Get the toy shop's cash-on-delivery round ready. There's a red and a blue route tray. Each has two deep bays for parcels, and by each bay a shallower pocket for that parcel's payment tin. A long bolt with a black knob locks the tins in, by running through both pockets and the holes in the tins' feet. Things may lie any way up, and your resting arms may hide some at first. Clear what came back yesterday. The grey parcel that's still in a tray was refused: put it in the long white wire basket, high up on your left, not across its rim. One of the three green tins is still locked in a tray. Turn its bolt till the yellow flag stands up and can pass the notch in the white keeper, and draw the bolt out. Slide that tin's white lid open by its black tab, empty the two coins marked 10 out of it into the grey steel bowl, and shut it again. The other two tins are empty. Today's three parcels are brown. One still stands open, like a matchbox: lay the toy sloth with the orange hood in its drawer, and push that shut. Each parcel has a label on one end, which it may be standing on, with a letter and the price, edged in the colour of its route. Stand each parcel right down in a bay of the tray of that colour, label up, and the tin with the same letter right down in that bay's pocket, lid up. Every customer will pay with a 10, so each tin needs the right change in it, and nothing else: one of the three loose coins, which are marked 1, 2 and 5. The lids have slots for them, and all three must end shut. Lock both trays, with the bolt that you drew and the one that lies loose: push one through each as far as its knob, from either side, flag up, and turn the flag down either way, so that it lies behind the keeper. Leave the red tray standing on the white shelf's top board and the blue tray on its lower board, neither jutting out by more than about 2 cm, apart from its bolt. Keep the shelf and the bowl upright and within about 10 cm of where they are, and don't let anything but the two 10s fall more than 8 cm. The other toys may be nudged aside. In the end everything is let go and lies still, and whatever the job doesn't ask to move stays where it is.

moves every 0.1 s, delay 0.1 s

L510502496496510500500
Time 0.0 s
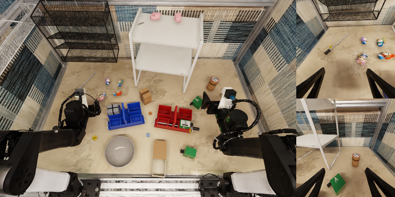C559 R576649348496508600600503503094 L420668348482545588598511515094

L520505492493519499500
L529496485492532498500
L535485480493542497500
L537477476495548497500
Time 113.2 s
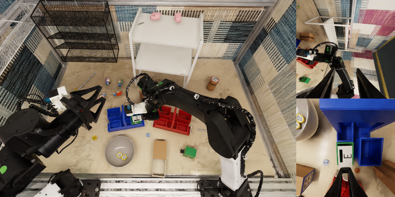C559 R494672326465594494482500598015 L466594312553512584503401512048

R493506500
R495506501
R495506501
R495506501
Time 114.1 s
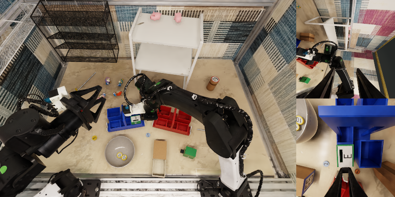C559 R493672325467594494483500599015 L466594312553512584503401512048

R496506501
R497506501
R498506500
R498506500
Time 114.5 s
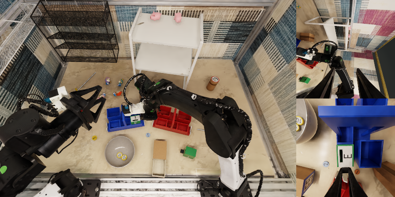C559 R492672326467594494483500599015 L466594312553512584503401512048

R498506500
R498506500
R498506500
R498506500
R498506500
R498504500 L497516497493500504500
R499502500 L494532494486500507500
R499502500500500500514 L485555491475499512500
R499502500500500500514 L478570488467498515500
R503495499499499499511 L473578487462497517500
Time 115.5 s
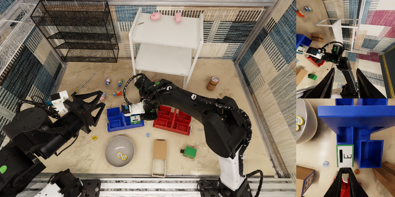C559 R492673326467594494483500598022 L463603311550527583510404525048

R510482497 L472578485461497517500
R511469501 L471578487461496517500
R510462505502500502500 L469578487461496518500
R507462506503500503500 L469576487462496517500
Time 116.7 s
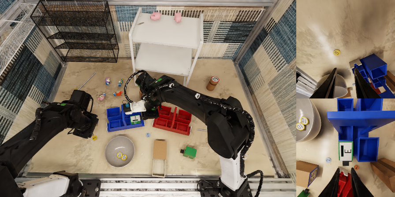C559 R494666326467594494483500598027 L436673310504600509526491596038

L491512484490499504500
R499502499 L493506484492499503500
L494505484492499503500
L494505483492499502500
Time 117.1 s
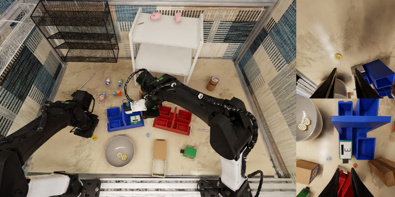C559 R495665326467594494482500598027 L435674310502600507525492596038

L494505482491499502500
L495505483492499502500
L496504485493499502500
L498503489495500501500
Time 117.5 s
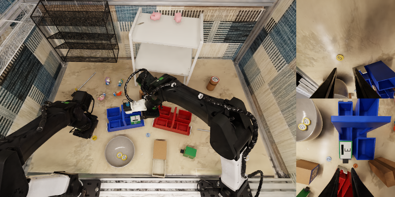C559 R495665326467594494482500598027 L434675308501600503525496597038

L499502493497500501500
L500501497
hold
hold
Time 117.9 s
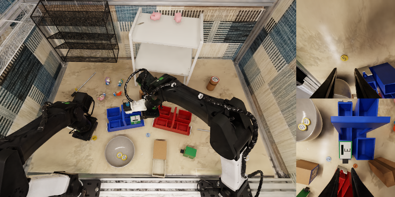C559 R494665326467594495482499598027 L433675306500600500525500597038

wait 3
R501502499 L500502503
L499504505502500499500
L498510505503500499500
L498514505504500499500
L498517505503500499500
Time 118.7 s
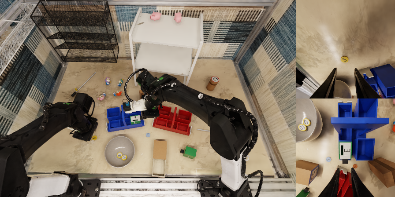C559 R494665326466594495482499598027 L433678305500600500524500597038

L499517507503500499500
L499514508504500499500
L500511507504501499500
L500509506503501499500
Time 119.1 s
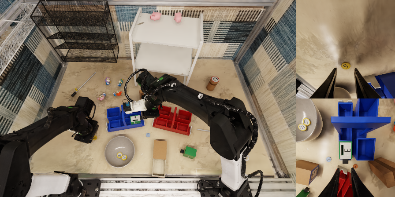C559 R494666326467594494482500598027 L432683305500600500524500597038

L500508505
L500506504
L500506503
L500506503501500499500
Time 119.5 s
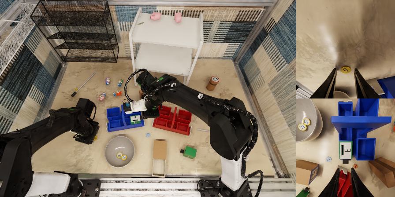C559 R494666326467594494482500598027 L432685305500600501524499597038

L500506502
L500505502500500499500
L500503502
L500503501
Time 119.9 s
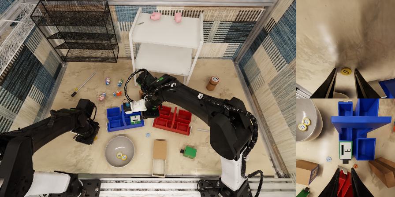C559 R494666326467594494482500598027 L432686305500600500524500597038

L500503501
L500503501
L500503501
L499503501
L500503501
L500503501
L500503501
L500503501
L499503500
L500503501
L500503501
L500503501
L500503501
R509496496499499499500 L500503501500501500480
R517493492 L500503501500501500480
R538482484499497499500 L500503501500500500489
R554468479500497500500 L500503501500500500495
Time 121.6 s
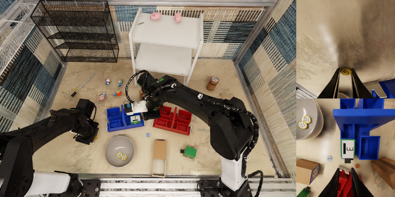C559 R499668323469595491482503598027 L432686305500600500524500597023

R565455476501496501500 L500503501500500500495
R569451474501496502500 L500503501500500500495
R567458473500496501500 L499497495498501500505
R565465472499496500500 L497492489495501501500
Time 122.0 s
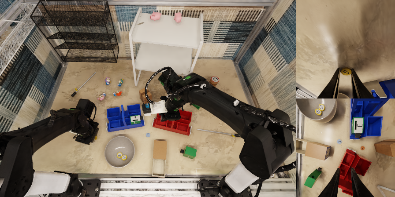C559 R520653318467594494483500599027 L432686305500600500524500597023

R549474479500498500500 L493473488495503503500
R534480485500499500500 L488454487495505505500
R518489490 L484430499502507508500
R508495492 L481415508509509511500
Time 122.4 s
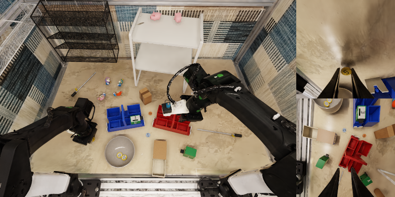C559 R533646314466594496484498599027 L430678304497600497528503596023

R504497494 L485410515515513517500
R503497495 L489411519519515522500
R503497495 L503416524523520526500
R503498496 L513420529527522529500
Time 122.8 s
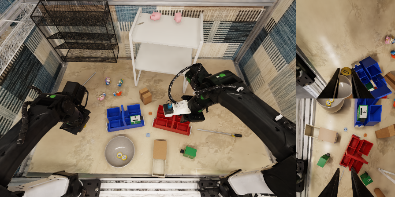C559 R533646314467594495483499599027 L428655311485598516540491591023

R502497496 L528428534533523530500
R501497497 L538433539538523529500
R501497498 L549444538541523527500
R500498500 L557449538544522524500
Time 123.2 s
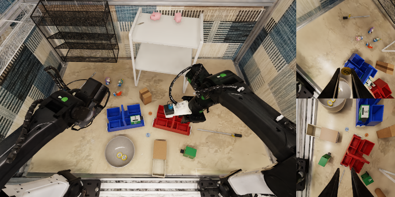C559 R534646313467594494482500598027 L444637321470579553573483566023

L564468530543520522500
L568485522540519521500
L567504511535516517500
L565513505532514511500
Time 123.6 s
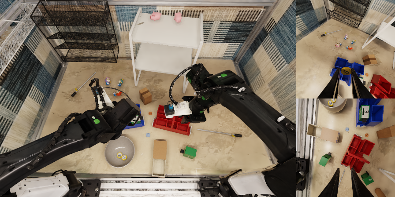C559 R534646313467594494482500598027 L463639326474555580591487539023

L557524498527510506500
L552532494522508503500
L540529496516505500500
L530525498512503498500
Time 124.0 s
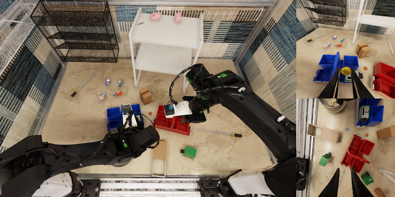C559 R534646313467594494482500598027 L481660322482536591598501519023

L516509503509500496500
L507500504507499497500
L504490503507499496500
L503487503506498497500
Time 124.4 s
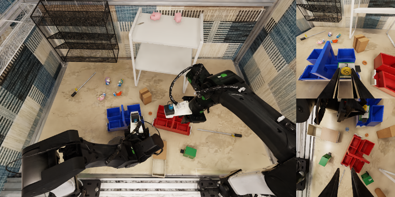C559 R534646313467594494482500598027 L484667322483534593599502517023

L503487502506498497500
L503487502505498497500
L503487502505498497500
L503487502505498497500
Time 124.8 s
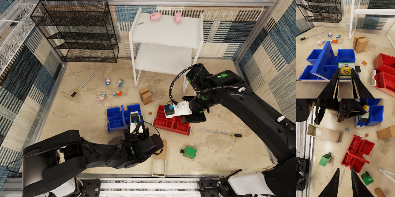C559 R534646313467594494482500598027 L484667322483533593599502517023

L503488502504499497500
L504490501503499498500
L504491501
L504493501
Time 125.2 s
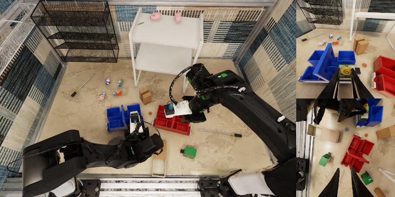C559 R534646313467594495482499598027 L484665323482530594598500519023

L502496500
L500498500
hold
hold
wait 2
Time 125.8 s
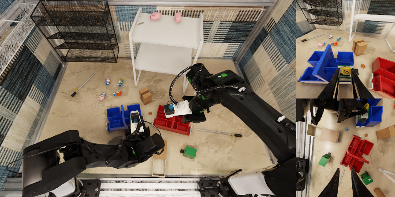C559 R534646313467594495482499598027 L485664323482529594598499519023

hold
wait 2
L501501500500501499500
L501502500
L501505500
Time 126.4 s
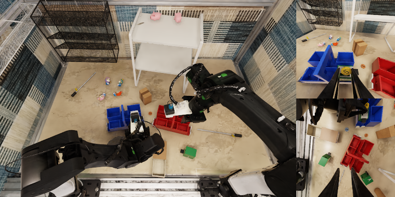C559 R534646313467594495482499598028 L484663323482529594598499519023

L500508500
L498511499
L497515499
L496516498
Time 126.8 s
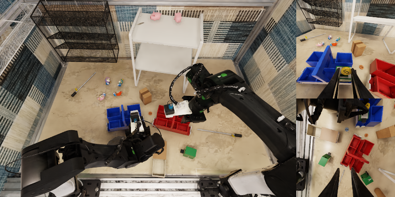C559 R534646313467594495482499598028 L485663323483528594598496519023

L496517499498501502500
L496519499498501503500
L496520500497501504500
L496521501497502505500
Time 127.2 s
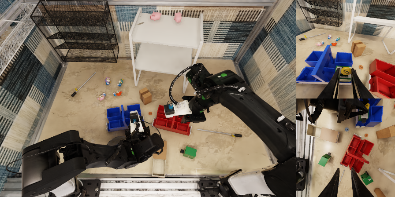C559 R534646313467594495482499598028 L485664323484528595598494519023

L496519501497502504500
L496518501497502504500
L495517502497501504500
L495517502497501504500
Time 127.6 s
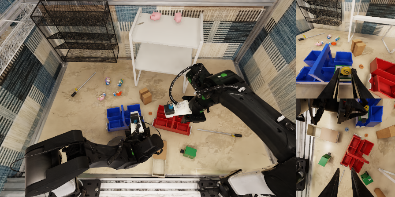C559 R534646313467594495482499598028 L485664323484528595598495518023

L494518501497501504500
L495517500497501504500
L495517500497501504500
L495516500497501504500
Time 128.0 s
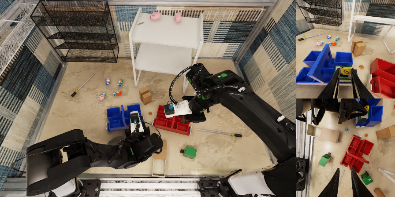C559 R534646313467594495482499598028 L485665324484527595598495518023

L495516500497501504500
L496514499497501503500
L498508499
L500503500
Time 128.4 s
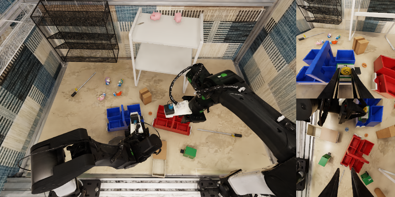C559 R534646313467594495482499598028 L484668324484529594598498517023

L500503500
L500503500
L500503500
L500503500
L500503500
L500503500
L500503500
L500503500
L500503500
L500503500499500501514
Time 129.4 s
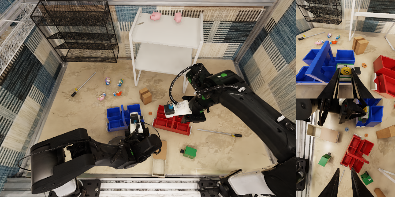C559 R534646313467594495482499598028 L484668324484529594598498517023

L500503500499500501509
L499503499
L497503499
L496501495498499503500
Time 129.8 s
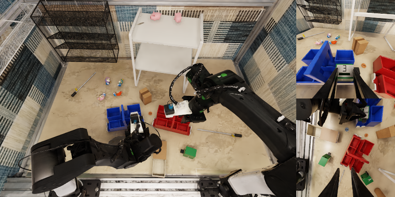C559 R534646313467594495482499598028 L484668324484529594598497517032

L493500492497499504500
L494493487498499504500
L495485483498499503500
L500480484500500501500
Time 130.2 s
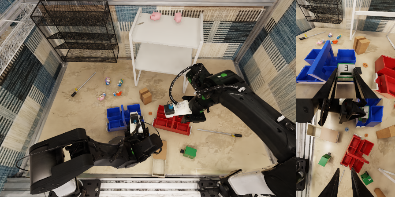C559 R534646313467594495482499598028 L483668323482531594598500519032

L506475488502501498500
L506475493504500496500
L507474497506499494500
L508472500507499492500
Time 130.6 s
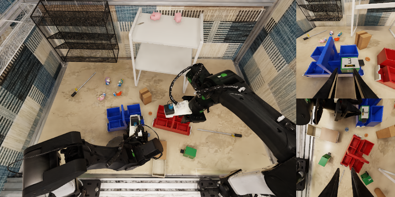C559 R534646313467594495482499598028 L482669319482535592598507517032

L509471501508499492500
L510471501508499491500
L510471501508499492500
L508474502508499493500
